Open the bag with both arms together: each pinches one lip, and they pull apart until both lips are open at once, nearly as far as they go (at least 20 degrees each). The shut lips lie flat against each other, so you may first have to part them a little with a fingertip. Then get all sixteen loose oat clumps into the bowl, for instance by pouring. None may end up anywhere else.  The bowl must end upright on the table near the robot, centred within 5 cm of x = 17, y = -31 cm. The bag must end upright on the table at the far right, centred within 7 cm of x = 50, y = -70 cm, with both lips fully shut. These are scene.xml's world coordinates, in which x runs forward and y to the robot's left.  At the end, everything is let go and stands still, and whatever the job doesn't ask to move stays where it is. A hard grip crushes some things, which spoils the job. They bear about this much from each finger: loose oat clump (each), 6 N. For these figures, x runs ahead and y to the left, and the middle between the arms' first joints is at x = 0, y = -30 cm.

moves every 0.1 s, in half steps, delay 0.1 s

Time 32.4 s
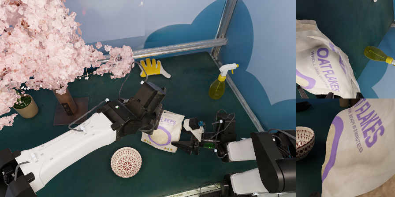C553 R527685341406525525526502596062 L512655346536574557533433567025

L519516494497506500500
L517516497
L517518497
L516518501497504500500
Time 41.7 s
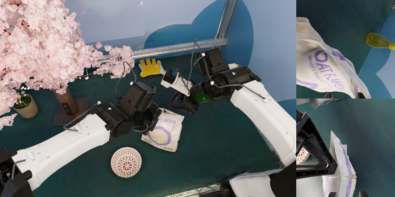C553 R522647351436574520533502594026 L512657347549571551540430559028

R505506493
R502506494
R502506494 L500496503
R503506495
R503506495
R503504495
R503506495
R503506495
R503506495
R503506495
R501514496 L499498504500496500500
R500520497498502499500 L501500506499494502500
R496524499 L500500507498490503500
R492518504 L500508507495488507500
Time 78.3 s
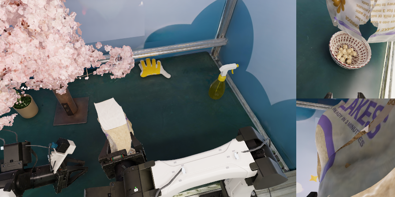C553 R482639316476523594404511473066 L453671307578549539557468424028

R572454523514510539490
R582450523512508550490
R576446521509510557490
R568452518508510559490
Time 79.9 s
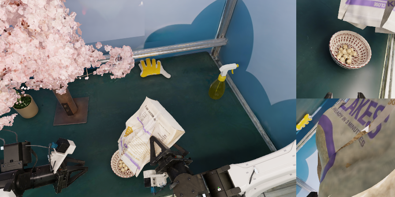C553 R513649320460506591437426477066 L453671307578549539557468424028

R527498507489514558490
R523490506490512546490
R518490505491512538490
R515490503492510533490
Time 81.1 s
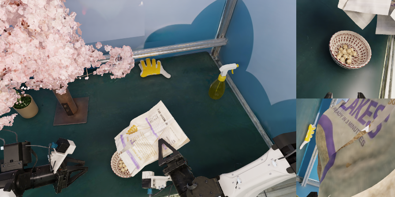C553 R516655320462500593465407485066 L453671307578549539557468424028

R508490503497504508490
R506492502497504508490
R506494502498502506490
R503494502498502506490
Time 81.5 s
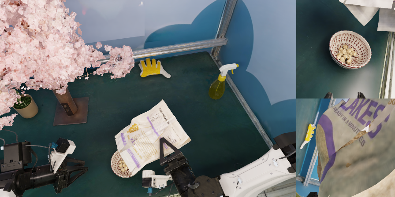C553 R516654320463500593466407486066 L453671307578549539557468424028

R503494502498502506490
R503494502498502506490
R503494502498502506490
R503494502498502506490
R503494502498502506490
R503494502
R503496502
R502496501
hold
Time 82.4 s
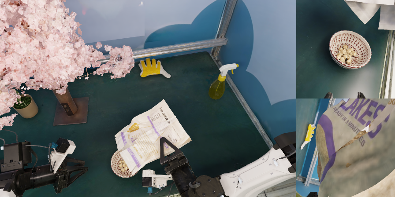C553 R517654320463499593468406487066 L453671307578549539557468424028

hold
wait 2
R503502507498502506490
R505506513497502515490
R509510526495506528490
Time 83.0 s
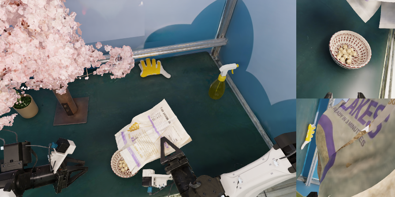C553 R517654321465499594471405488066 L453671307578549539557468424028

R512518535493506539490
R511516540491506545490
R511508540489506554490
R509506543489506558490
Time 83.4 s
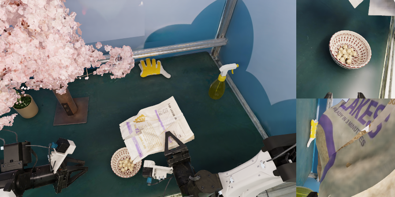C553 R521656328474498597488401494066 L453671307578549539557468424028

R510512546490506556490
R511514547491508555490 L504502501500502503500
R511516547489508554490 L508504503500504507500
R510516546489508554490 L515508506501508516500
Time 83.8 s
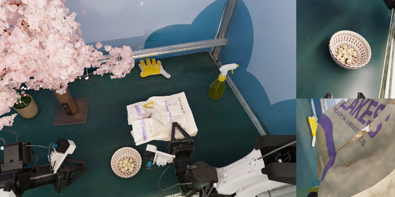C553 R525658335484497599511401499066 L453671307578549538557468424028

R510514546491508555490 L518512510503510524500
R507514549492508553490 L517512517504510529500
R505514552492510553490 L513508524507508532500
R502512557494510554490 L512506528509508533500
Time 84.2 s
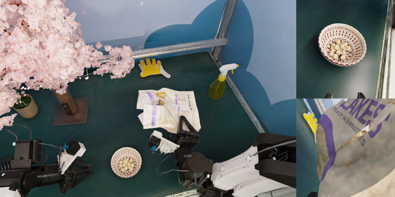C553 R530661344496499600539408501066 L459674305576558529551473419028

R502512560494510554490 L512508528509506533500
R503516563497510554490 L512508528509506533500
R506516565497510554490 L511508530509506533500
R505516567498512555490 L512506532510506531500
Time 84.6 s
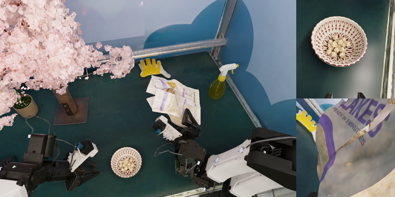C553 R533663353505501600558419498066 L462676306570567524548480414028

R506510568500512556490 L513506531512506532500
R508510572502512557490 L514506529512508532500
R512512574503512556490 L514504529512508532500
R516514579505512555490 L513504531512506532500
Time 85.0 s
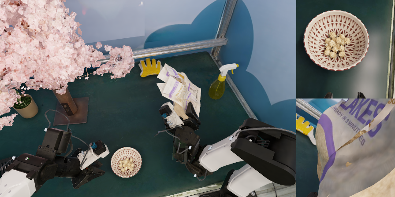C553 R537666364514505599577436492066 L466678307562576519542488410028

R518514583508512555490 L512506528510506531500
R518510586510512556490 L506504523508502523500
R518506586512512557490 L498500520506498516500
R520500587515512555490 L491496516506496509500
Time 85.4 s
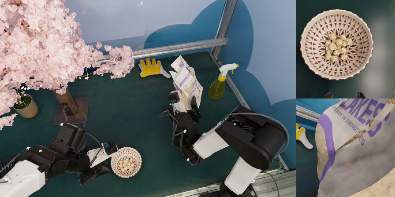C553 R542670377522508597588456484066 L469680309554583517538495408028

R523504586515510552490 L494492515505496506500
R516506567511508540490 L495492514505498506500
R520504565514506536490 L496492512505498506500
R524502570516504533490 L496492512505498503500
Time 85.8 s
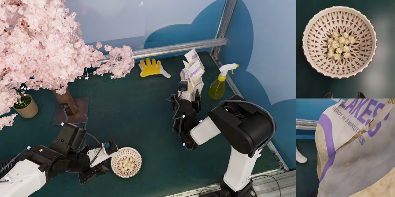C553 R547673389528510595594478475066 L468680309552584518539496408028

R529502581519504533490 L498492513505498503500
R535500586522506532490 L499492512505498503500
R533494586524504532490 L499492512505498503500
R523486572525502527490 L499492512505498503500
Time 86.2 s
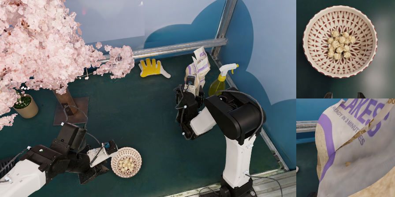C553 R553678400531512594595490470066 L468681309552584518539496408028

R517494556523500519490 L499492512505498503500
R515504545521498512490 L499492512505498503500
R508528530512496504490 L499492512
R505546521501496498490 L499494509
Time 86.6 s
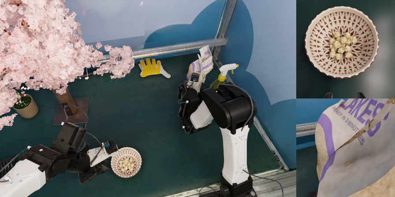C553 R557684408532511594595498468066 L468680310551584520539498408028

R501548508493498495490 L498498503
R500552503486498492490
R502564497478498490490
R502562497476498488528
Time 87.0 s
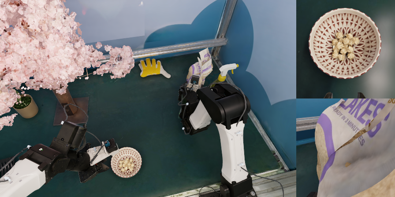C553 R557687409531511594595499469066 L468679311550584521539499408028

R502562497476498488528
R503562495476498488524
R505558493478498490500
R505556493480498491500
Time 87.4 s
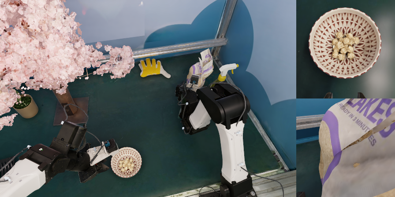C553 R557688409530512595595498470092 L468680311550584520539499408028

R505556493480498491500
R503542495484500491500
R503532495486500492500
R502524497489500495500
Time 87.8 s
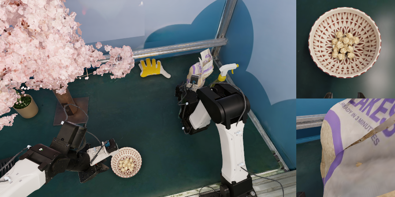C553 R556688410530512595595499470092 L468680311550584520539499408028

R502518497492500494500
R501512498493500495500
R500506497495500497500
R500502497
R498496499498498496500
R500494500
hold
R500506497495500497500
R500508497493500495500
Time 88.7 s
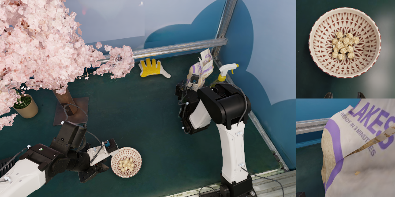C553 R556686410530510595595500470092 L468679311550584520539499408028

R500510497493500495500
R501510498493500495500
R501510498493500495500
R501510498493500495500
R501510498493500495500
R501510498493500495500
R501510498493500495500
R501510498493500495500
R500510497495500497500
R500508497
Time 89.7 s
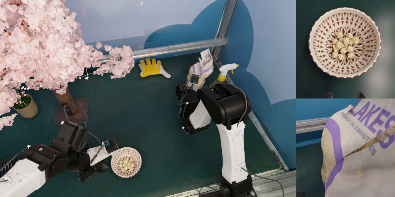C553 R556686410530511595595499470092 L468679311550584520539499408028

R501506498
R501506498
R501506498
R501506498
R501506498
R501506498
R501506498
R501506498
R501506498
R499490494491502499500 L494496498501498498500
R497474491486506502500 L487494494
R496444485475510504500 L475488487502496494500
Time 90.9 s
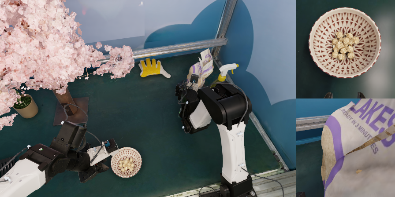C553 R556686410530513595595498470092 L468679311550584520540499408028

R495432479467512506500 L463482479504494491500
R497460483469510505500 L472486478504496491500
R504476481460508501500 L472494466500498490500
R508488479448506498500 L470500462498500489500
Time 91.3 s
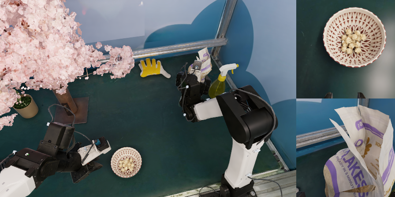C553 R556670408533521592594499467092 L462675311551581528545502411028

R510478482442504496500 L461498461499498487500
R514460490443504497500 L463492459500498486500
R519474494442506496500 L467490457500500486500
R526500491436506494500 L471494458499502484500
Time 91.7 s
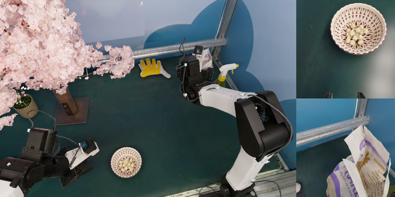C553 R555658409534537586594493466092 L455672309553578533550502414028

R524528483444506493500 L484502460496504488500
R522548489445506491500 L489504460496506488500
R518566495446506489500 L489502463496506488500
R517560504451506490500 L487500466498504489500
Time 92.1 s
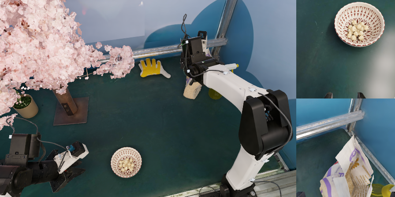C553 R558651410537552577593484466092 L450670306555575536553502415028

R514548500464506492500 L496502471498506489500
R514542500469506493500 L507504476499508492500
R512540504473506493500 L511504481499508492500
R514538512473506493500 L511506484497506493500
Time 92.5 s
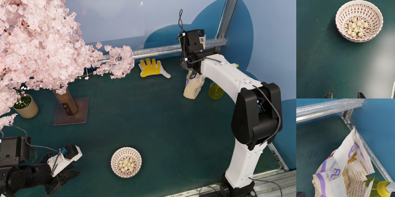C553 R559653411541561568591475468092 L447669304557574537554501416028

R515540510473506493500 L510506485497506493500
R515538510474508492500 L509506487497504493500
R513538506477506494500 L509504487497504493500
R510538502482506495500 L509504487497504493500
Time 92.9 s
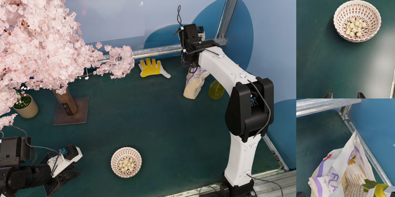C553 R560654414543565562590470469092 L448670303557574536553500415028

R511538498485506497500 L509504487499504494500
R510534500490506498500 L508504489499504494500
R509530501491504499500 L508504489499504494500
R508530503492504497500 L508506489499504494500
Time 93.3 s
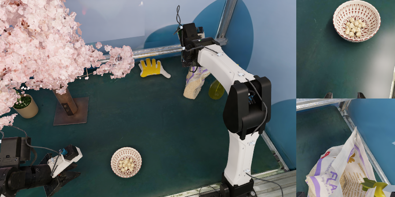C553 R561655414544567559590468470092 L448669303557574536553500415028

R505530503494504498500 L508506489497504493500
R505530503494504498500 L508506489497502493500
R505528503494504498500 L508506489497502493500
R505530503494504498500 L508506489497502493500
R505528503494504498500 L510506490497502493500
R505530503494504498500 L508506489497502493500
R505530503492504497500 L508506489497502493500
R505530503494504498500 L508506489497502493500
R505528503494504498500 L516506491493496495506
R505528503494504498500 L523508494488490496506
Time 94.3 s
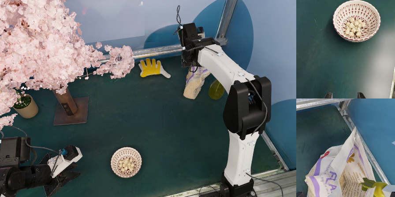C553 R561655414545567559590467469092 L448669303557574536553500415030

R505530503494504498500 L536510501480480501500
R505530503494504498500 L536514511475466504500
R505528503494504498500 L537514521470456508500
R505530503494504498500 L532512532470446511500
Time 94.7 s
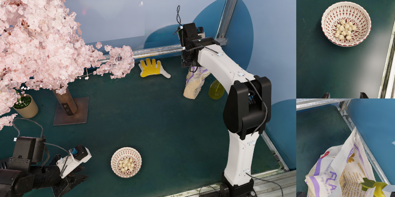C553 R561655414545567559590467469092 L455670301556577530555493417033

R505530503494504498500 L530506538472442512500
R505530503494504498500 L529504542475440512500
R505528503494504498500 L532500542478440511500
R505530503494504498500 L533498540478442511500
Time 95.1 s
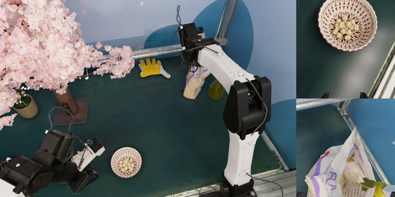C553 R561655414545567559589467470092 L462674303542588523573482434033

R505528503494504498500 L536496540479442510500
R505524503494504498500 L536500535476444510500
R505522503494504498500 L533508530475446512500
R506522502494504498500 L531512529474448513500
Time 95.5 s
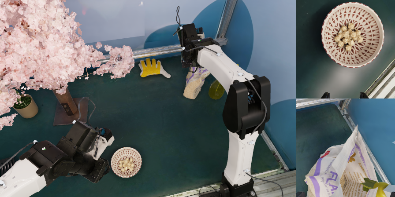C553 R561656414545568559589467470092 L469674307534592520585479452033

R505518503496504499500 L524524532474450513500
R505516503 L520532534474454513500
R505516503 L516536533476458513500
R505516503 L514532529479464512500
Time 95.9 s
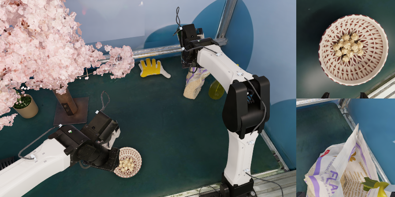C553 R561656414545568558589467470092 L475678313524596511595479477033

R505516503 L510526524483470510500
R505516503 L504514515490478508500
R505516503 L502514511491482509500
R503514502 L500514510493484507500
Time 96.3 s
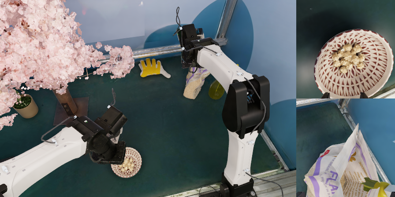C553 R561657414545568558589467470092 L478681316521597507597480489033

R503510500 L502516514491484509500
L502518511490486508500
L502516511490486508500
L500516510490488508500
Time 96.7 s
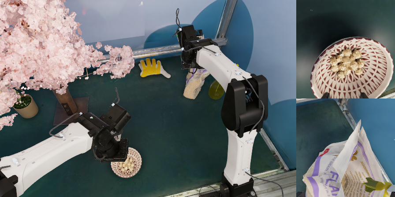C553 R562659414546569556589466469092 L479683318519598505598481495033

L498514506493488507500
L496512502494492508500
L494508498495494507500
L493506500497496505500
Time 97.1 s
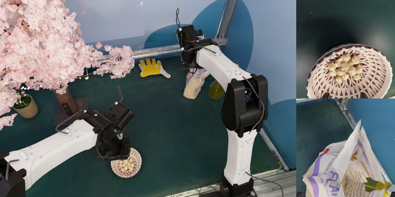C553 R562659414546569556589466469092 L480684319518598503598482500033

L493506500497496505500
L494506498497496505500
L494506498497496505500
L493506500498498506500
L493508500498498506500
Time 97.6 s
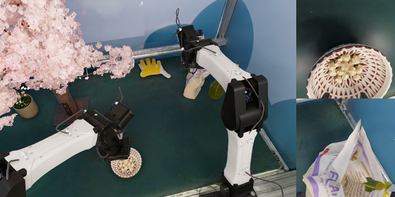C553 R562659414546569556589466469092 L480684319518598503598482500033

L493508500498498506500
L493506500498498506500
L493506500498498506500
L493506500498498506500
L493506500498498506500
R500498497499500504492 L489500492502504504500
R499498494496502509492 L483492486506510502500
R498496489493502520495 L475478473516520499500
R494496484491502528500 L464464460525530496500
R490506476488502535500 L460454460533536491500
